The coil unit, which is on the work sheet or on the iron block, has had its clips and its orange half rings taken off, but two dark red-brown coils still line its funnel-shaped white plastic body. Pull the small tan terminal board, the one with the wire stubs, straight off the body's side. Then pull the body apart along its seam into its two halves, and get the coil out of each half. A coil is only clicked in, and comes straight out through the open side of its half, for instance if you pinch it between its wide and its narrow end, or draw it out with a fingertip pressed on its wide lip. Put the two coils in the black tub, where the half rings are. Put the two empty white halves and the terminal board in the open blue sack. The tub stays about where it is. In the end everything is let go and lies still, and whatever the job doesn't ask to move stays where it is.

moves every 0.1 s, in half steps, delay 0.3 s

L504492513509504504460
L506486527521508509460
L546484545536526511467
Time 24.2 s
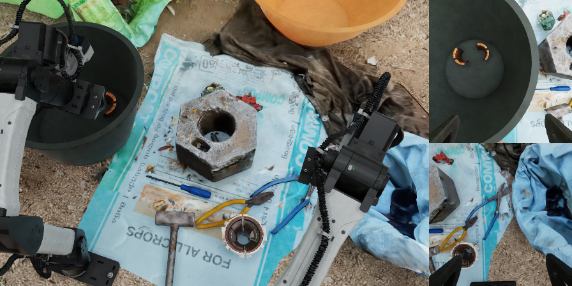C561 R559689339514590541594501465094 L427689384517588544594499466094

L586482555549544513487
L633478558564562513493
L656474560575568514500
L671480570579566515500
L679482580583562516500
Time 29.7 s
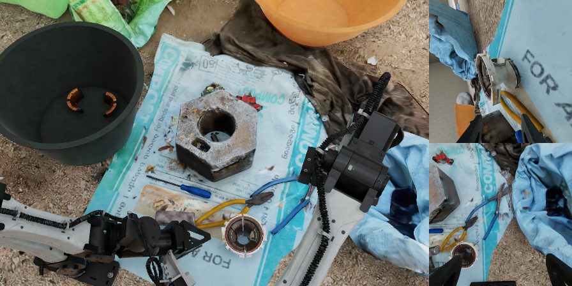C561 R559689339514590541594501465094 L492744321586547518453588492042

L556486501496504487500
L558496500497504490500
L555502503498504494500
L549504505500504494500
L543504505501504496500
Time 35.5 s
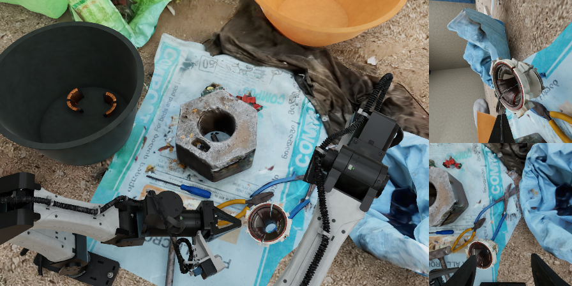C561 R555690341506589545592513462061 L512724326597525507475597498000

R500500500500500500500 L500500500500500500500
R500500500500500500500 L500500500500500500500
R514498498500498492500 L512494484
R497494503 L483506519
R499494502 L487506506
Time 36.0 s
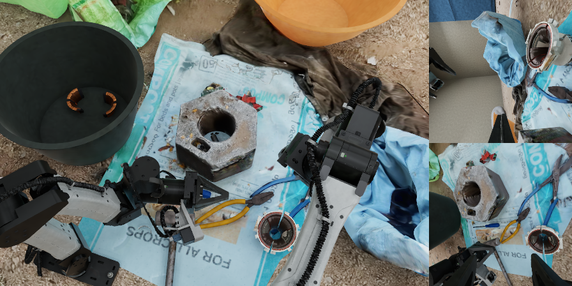C561 R540693347476585547576547455061 L506723337599510495490599506000

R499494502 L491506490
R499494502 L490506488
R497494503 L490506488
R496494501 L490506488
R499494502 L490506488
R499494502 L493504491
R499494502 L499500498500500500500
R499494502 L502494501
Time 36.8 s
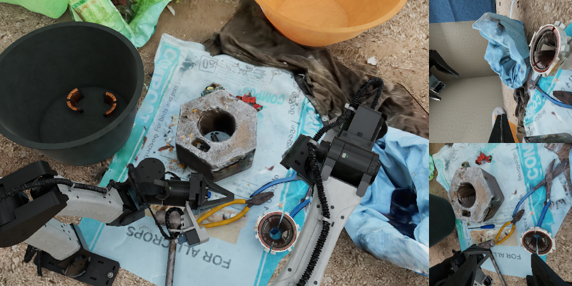C561 R541693346478585547577545455061 L507722339599510497490599506000

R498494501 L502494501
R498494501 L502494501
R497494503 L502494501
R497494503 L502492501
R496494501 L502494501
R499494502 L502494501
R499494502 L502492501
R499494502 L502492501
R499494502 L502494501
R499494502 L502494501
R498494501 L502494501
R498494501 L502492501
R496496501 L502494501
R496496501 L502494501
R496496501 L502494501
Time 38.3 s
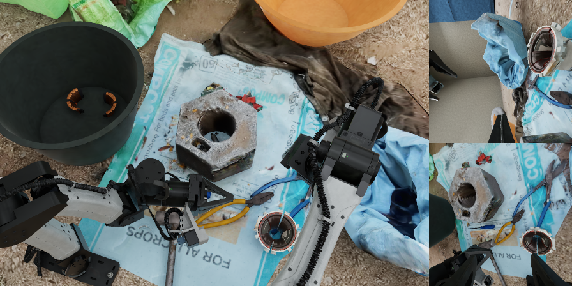C561 R541693347478585547577545455061 L507723339599511497489599506000

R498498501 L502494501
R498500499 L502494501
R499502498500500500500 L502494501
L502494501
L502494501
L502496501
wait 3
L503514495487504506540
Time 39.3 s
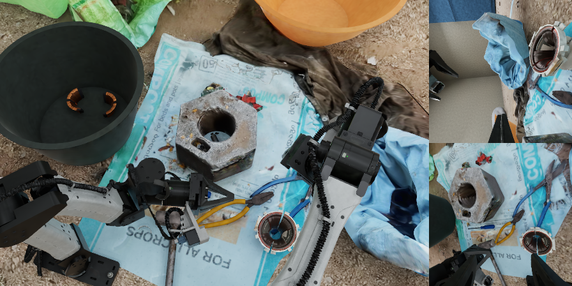C561 R541693347478585547577545455061 L507722339599510497490599506000

L504528493473506514540
L506544486447508525540
L505560480422508534540
L495544462409510538536
L484524442401512538517
L479504431401512538500
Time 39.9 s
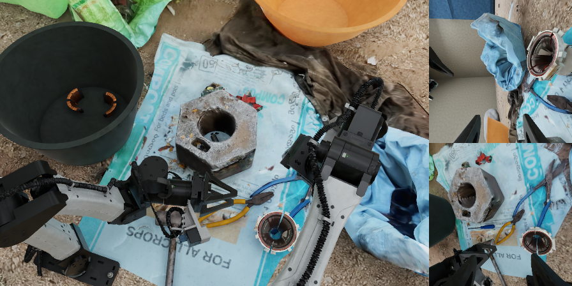C561 R541693347478585547577545455061 L508723338599515494485599494056

L477484425403510534500
L495510437406506541500
L507544450406500551500
L528580482411486559500
L541606507418476563500
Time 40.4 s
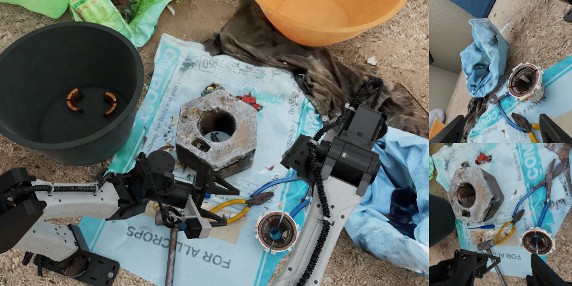C561 R541694347478585547577545455061 L507722332595526481468578447082

L549628519429472564500
L551634525438470561500
L542620517453476548500
L530606510465482539500
L515570502478490525500
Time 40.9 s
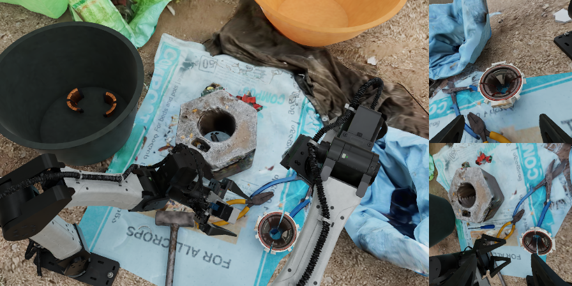C561 R541693346478585547577545455061 L515735333586544474458532415082

L507542496488496516500
L500524492494498508500
L500520492496500507500
L497514488497502503500
L496508487498506499500
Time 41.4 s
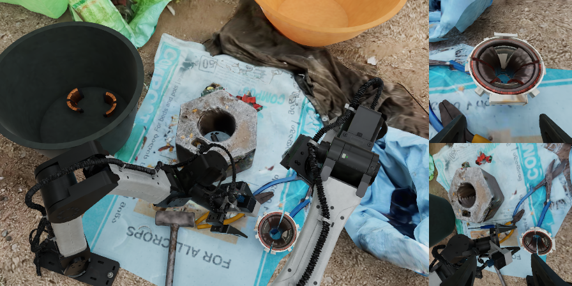C561 R541693346478585547577545455061 L520749336579555473463509408082

L496508487
L496508487
L498508484
L498508484
L496508487
L496508487
L496508487
L496508487
L496508487
L496510487
L495512489
L495512491
L498510492
L498510492
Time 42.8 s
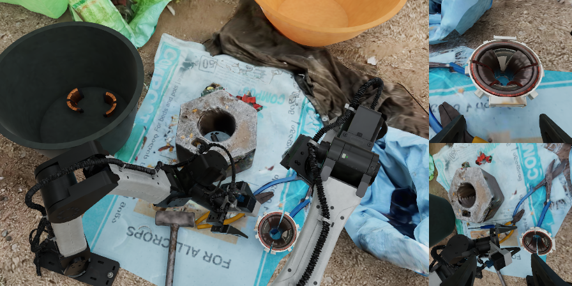C561 R541693346478585547577545455061 L520748335580553472462509408082

L496512493
L496512493
L496512493
L496512493
L496512493
L496510495
L499506496
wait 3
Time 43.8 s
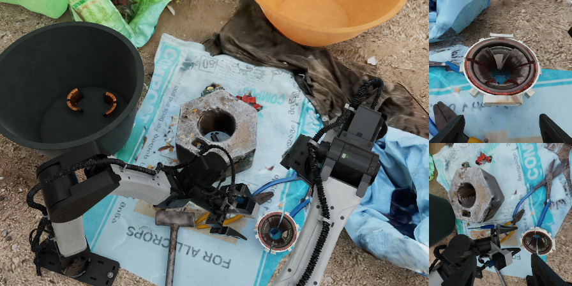C561 R541693346478585547577545455061 L520750335579554471461508408082

L510498506504496499500
L520496513505492496500
L537502512507492494500
L550506515507490494500
L560510512507490494500
L567506510506490492500
L563502511506490492500
L560502512507490494500
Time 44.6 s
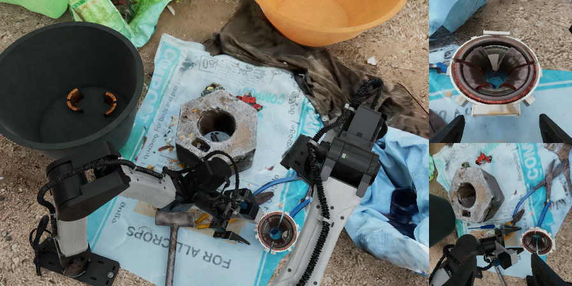C561 R541693346478585547577545455061 L523753332579554470460508409082

L549498513505490495500
L542496515505490496500
L530492518505490496500
L525488522505490496500
L514490519504492499500
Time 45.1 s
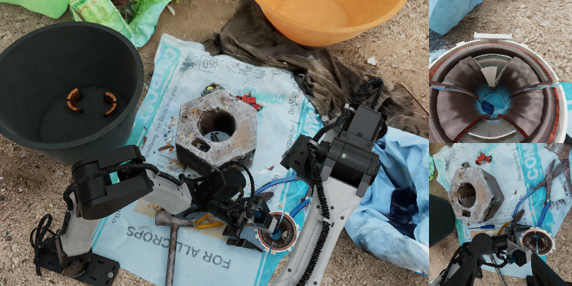C561 R541693346478585547577545455061 L530758329579553469458509410082

L508490514502494499500
L508490514502494499500
L508490514502494499500
L508490514502494499500
L508490514502494499500
L508490514502494499500
L508490512
L505492511
L502496508
L502496506
L501496504
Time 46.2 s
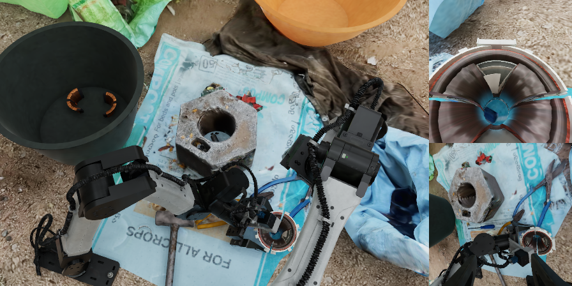C561 R541693346478585547577545455061 L532757330579553470459510409082

L501496504
L501496504
L502496506
L502496506
L501496504
L501496502
L499498502
L499496502
L499498502
L499498502500498500460
L499496502500498500460
L499496502498500501460
L500496500500500500460
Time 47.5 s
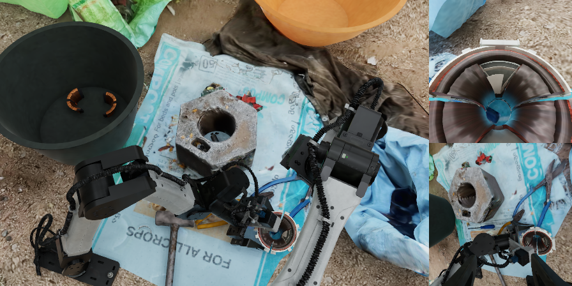C561 R541693346478585547577545455061 L532757330580553471460510409073

L502494499499500498460
L502494499499500498460
L502494501
L502492501
L502494499
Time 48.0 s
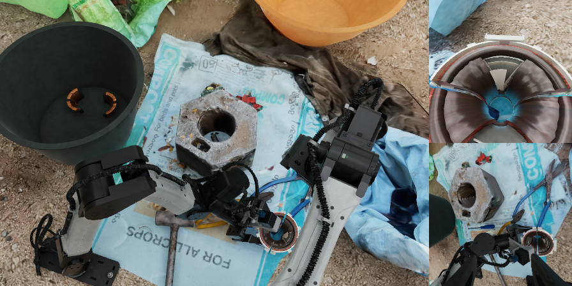C561 R541693346478585547577545455061 L532758330579554471460509409060

L502494499
L502494501
L501494502
L501494502
L502494499
L502494499
L502492499
L502494501
L502494501
L502494501
L496494499499500502490
L491494496497500505490
L493476498498500507490
L495458497498500507490
L488432501505502496490
L487404506514504484490
L478358510525508457490
L466332514536510438490
R491500496498500507500 L438340522540508428490
R481498493496502514500 L425344528542508422490
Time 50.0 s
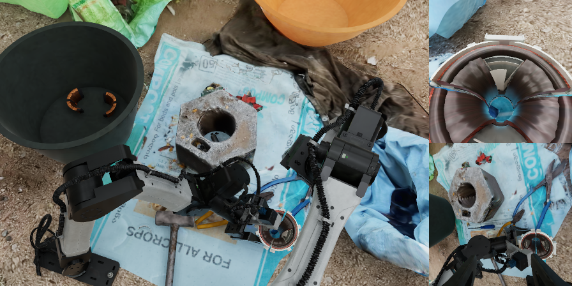C561 R541693346478585547577545455061 L531751330579555471460510409060

R458500497490506532500 L411358531544508421490
R438500501485510550500 L403364534547508422490
R407500503476512571500 L399372531545506425490
R385498505469512588500 L394380528544504429490
R374486502463512598500 L391390527543500438490
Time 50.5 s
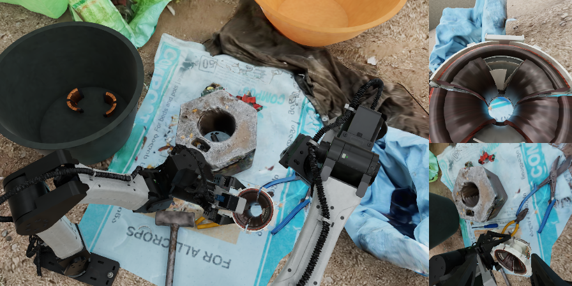C561 R539693347473584548573550454061 L516729338594530482471538412060

R373476499460514603500 L391398525541498447490
R383466506459512599500 L395404532533492455490
R392460516462510592500 L402412536527488463490
R404470519464506572500 L422420534523486473490
R411486517468500555500 L442424529523488479490
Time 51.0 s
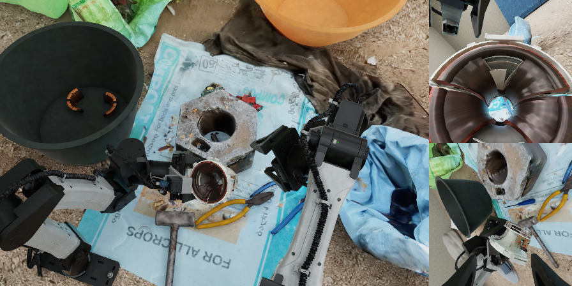C561 R520693349439568540541571442061 L496715350600502494494560420060

R433490504480498533500 L467442507518496484490
R452490493489496520500 L482460497514500490490
R473490493495498512500 L492482494507500494490
R483488492500500508500 L496494501501496498490
R494492493499500504500 L494494502
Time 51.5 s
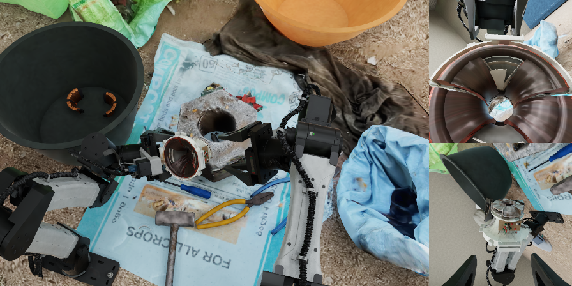C561 R502691350418549530516569429061 L484705359599489505511566426060

R498498494496500501500 L494494502
R499498496 L494494502
R499498496 L494494502
R499496496 L494494502
R499496496 L494494502
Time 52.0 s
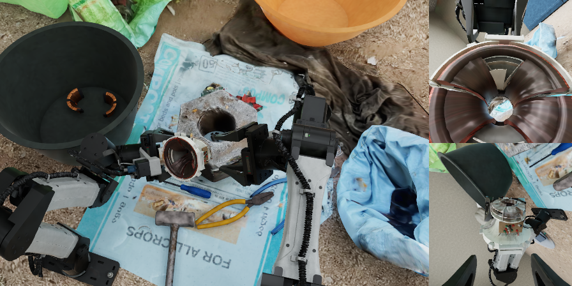C561 R501691350417548529514568428061 L484704359599488504511566426060

R499496498 L496496501
R499496498 L496496501
R499496498 L496498501
R499496496
R499496496
R499496498
R499496496 L497502503
R499496496
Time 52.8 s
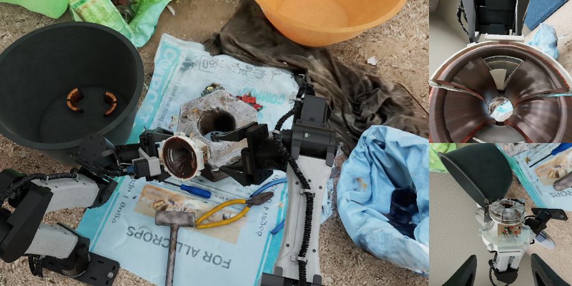C561 R501691350417548529514568428061 L484703359599488504511567427060

R499498498
R499496496
R499496496
R497490505503502503500
R495484512508504508500
R488492518510506512500
R481500520512506513500
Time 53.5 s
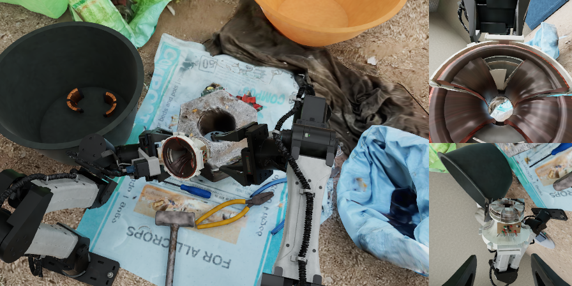C561 R501691350417548529514568428061 L483704359599488505512567426060

R477520515507510509500
R477532513505512503500
R475528513504510501500
R474520518506508498500
R474514518506504498500
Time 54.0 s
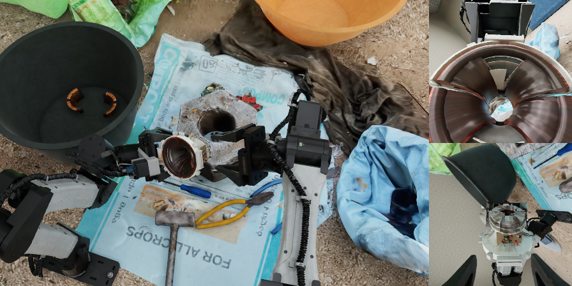C561 R498694351417545533509569428061 L483703359599487505513567427060

R474512511
R483508507503502497500
R491502505505502496500
R498498507505502496500
R499500504505502496500
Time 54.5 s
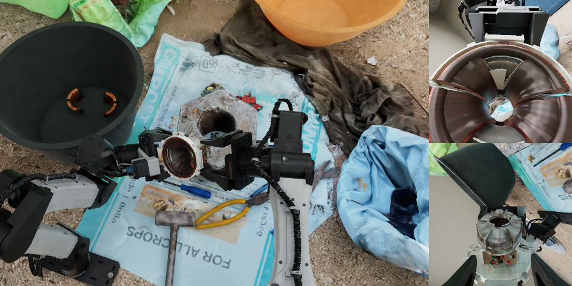C561 R492700352416544533507568427061 L483704359599487505513567427060

R499498502504500499500
R498496501502500499500
hold
R498496501
hold
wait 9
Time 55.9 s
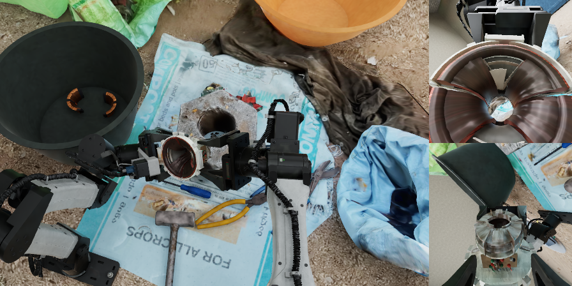C561 R491700352416544533507568427061 L483704359599487505513567427060

R501498502502500499460
R501498502502500499460
R500498500502500499460
R501500498500500500466
R499500498500500500466
R499502498500500500466
R499496490499496502490
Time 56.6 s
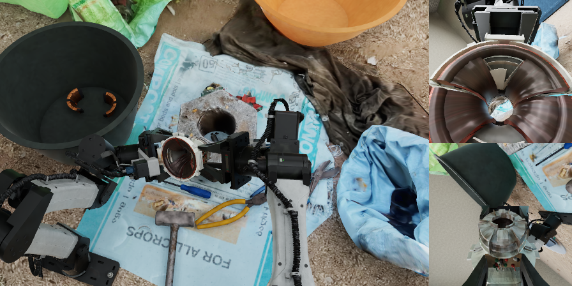C561 R491699352416543533507569427035 L483704359599487505512567427060

R498492480497492505490
R509490473493492506490
R518488468491490507490
R528482473494494508490
R532480483496496507490
R522488490494498508490
R513496494492496508490
R504502493490496509490
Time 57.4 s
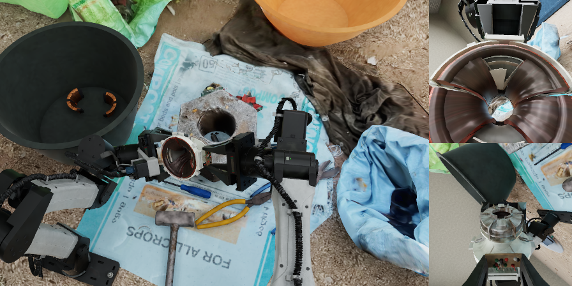C561 R495696350416544533508570429035 L483703359599487506513567427060

R502504493490496509490
R503506495493498506490
R503508495494500502490
R503508495494500502490
R503510495492500502490
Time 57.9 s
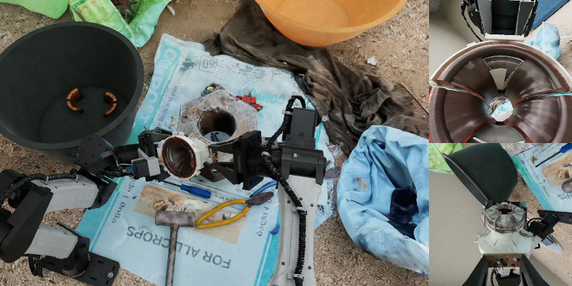C561 R497695350416543534508571430035 L483704359599487506513567427060

R502510493492500502490
R503510495492500502490
R503510495492500502490
R503510495492500502490
R503510495492500502490
R503510495492500502490
R502510493492500502490
R503508495492500502490
R503508497
R501508498
R502506499
R502506499
R502506499
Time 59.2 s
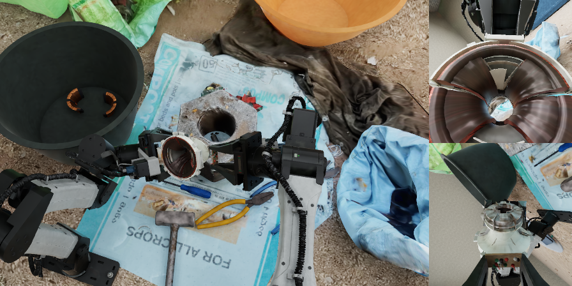C561 R497695350416543534507570429035 L483704359599487506513567427060

R502506499
R502506499
R500506500
R500506500
R500504500
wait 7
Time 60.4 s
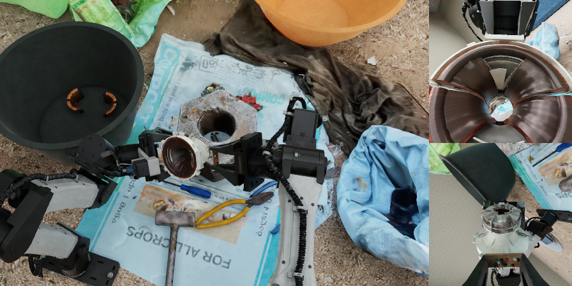C561 R497696350416544533507569428035 L483704359599487506513567427060

hold
R506508500509496493490
R514520498516492483490
R537540506532486466490
R558558513544480450490
R584576512550476434490
R599584503551474423490
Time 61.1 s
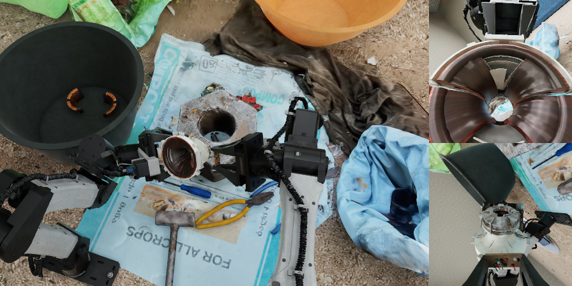C561 R499697350417545533511572431035 L483704359599487506513567427060

R609574488550470413490
R616564476548466405490
R625552471541462401490
R631542469535458397490
R638542465523452396490
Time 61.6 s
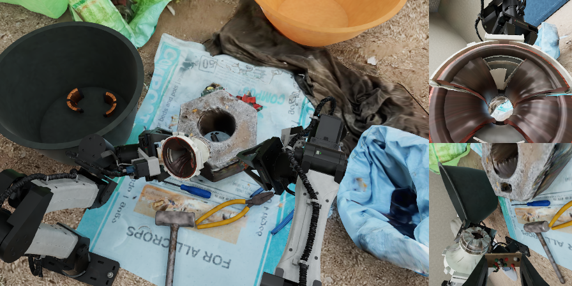C561 R516706353433561542545578458035 L483704359599487506513567427060

R644542466512448397490
R653536467501442400490
R657534468491438403490
R663534473480432408490
R665530472473428412490
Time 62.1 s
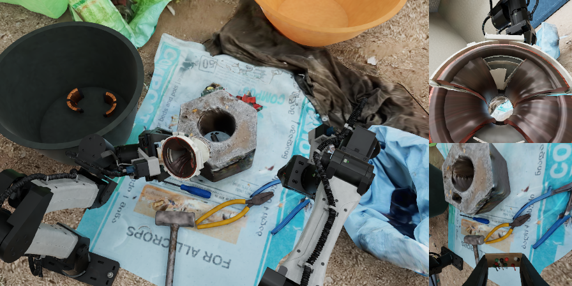C561 R541713349464583543588545485035 L483704359599487506513567427060

R669532479466422422490
R672536483460420430490
R679550499457418437490
R684558512456416442490
R671572522464428454490
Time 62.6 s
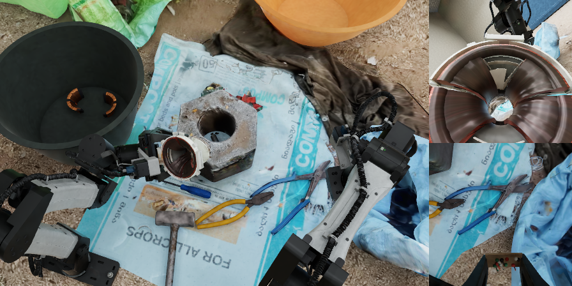C561 R570720348495596526598500521035 L483704359599487506513567427060

R660580530471442463490
R617584517480462472490
R583582508486478479490
R557572496491488484490
R546572493494494485490
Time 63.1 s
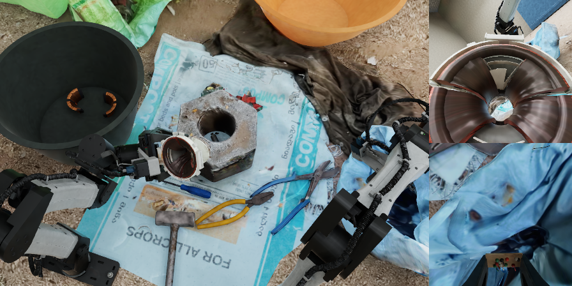C561 R598736352509599506578489561035 L483704359599487506513567427060

R540578487493498490490
R537580485493500490490
R525572493496502495490
R514566498500502500490
R510548499
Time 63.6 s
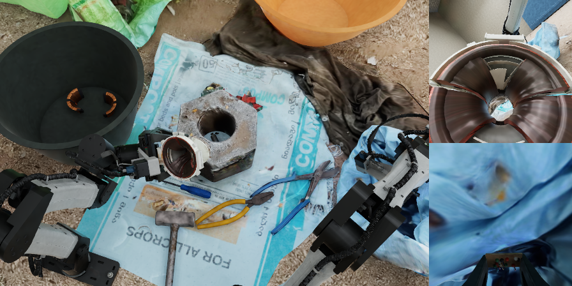C561 R605750352511599504573489567035 L483704359599487506513567427060

R506538498
R503536495
R502536491
R501526489494502500490
R503518487491504498490
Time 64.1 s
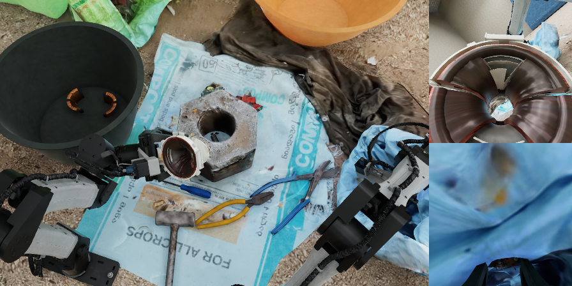C561 R606756352511599505573489567035 L483704359599487506513567427060

R503518487491504498490
R505518488491504498490
R505518488491504498490
R505518488491504498490
R505518488491504498490
R505518488491504498490
R505518488491504498490
R504518491493504498490
R502518491494502500490
R500518494
R498518494
R498518494
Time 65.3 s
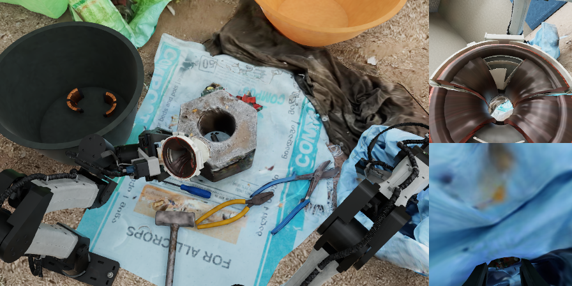C561 R607756351512599504573488568035 L483704359599487506513567427060

R498518494
R498518494
R499518496
R497518497
R497518497
R497518497
R497518497497502503516
R497518497499502502516
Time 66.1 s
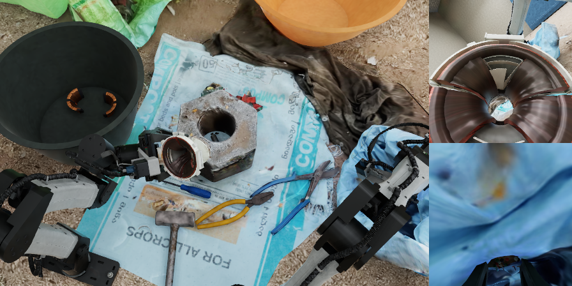C561 R607756351513599503573488568035 L483704359599487506513567427060

R497518497499502502515
R497518497
R497516497
R497518497
R492506492495502505500
R484496486494502508500
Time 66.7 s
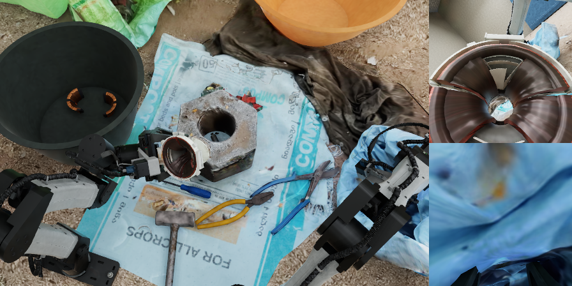C561 R607756351513599503573488567049 L483704359599487506513567427060

R474474491496506509500
R463454496500510515500
R445418511508518512500
R434382531519526509500
R401354547531532508500
R371324557541534505500
R347304554550536507500
R332312539549540513500
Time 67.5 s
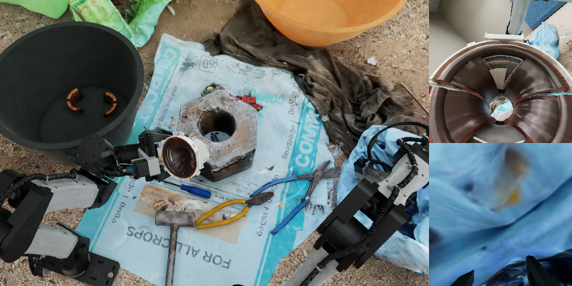C561 R602755350506600500580495560049 L483704359599487506513567427060

R327332520548544524500
R324348508547548533500
R315358494544552544500
R311358485543554550500
R311366470540558561500
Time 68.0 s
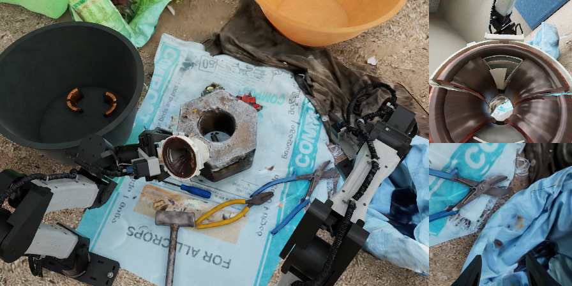C561 R577728359505597522591486540049 L483704359599487506513567427060

R312374462536562569500
R333388466530562577500
R348396478527560582500
R376416489515560583500
R393430495507560585500
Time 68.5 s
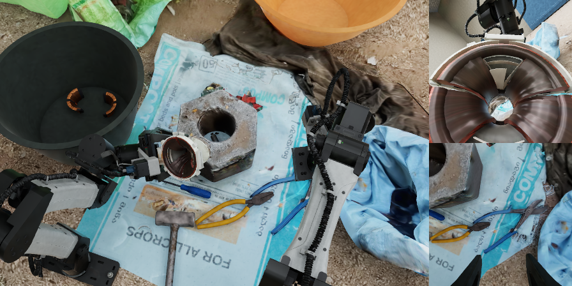C561 R546709356488590541599509508049 L483704359599487506513567427060

R414446512497560584500
R427458523488560582500
R436454531484558582500
R437456534480558583500
R426434519480554585500
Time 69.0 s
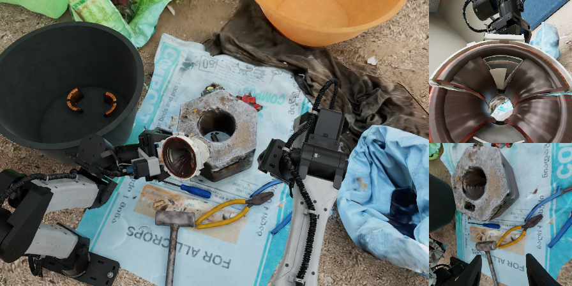C561 R528706354466582546580551468049 L483704359599487506513567427060

R413408502485550585500
R398392479490540582500
R389382461496530574500
R400396462510520549500
R416416474520512528500
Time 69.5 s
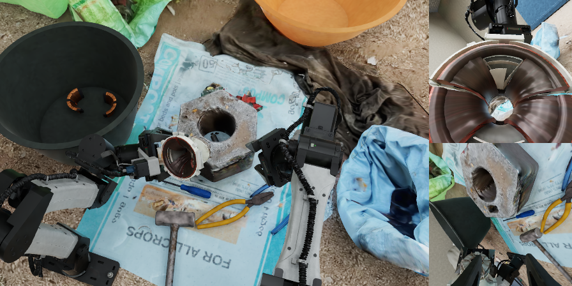C561 R518706357447573544531564430049 L483704359599487506513567427060

R435446485519504515500
R450466491517500510500
R472464496520500505500
R484456494523500502500
R488444495524498504500
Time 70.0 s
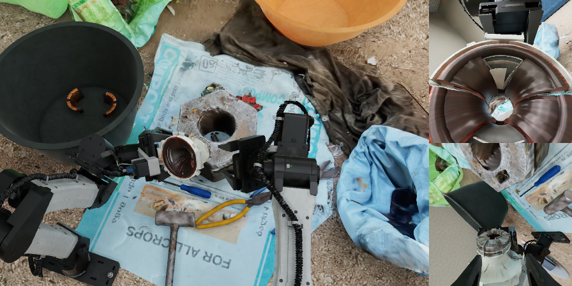C561 R502702351436563544508562422049 L483704359599487506513567427060

R487442491524494504500
R487442489524494504500
R487442489524494504500
R487442489524494504500
R487442489524494504500
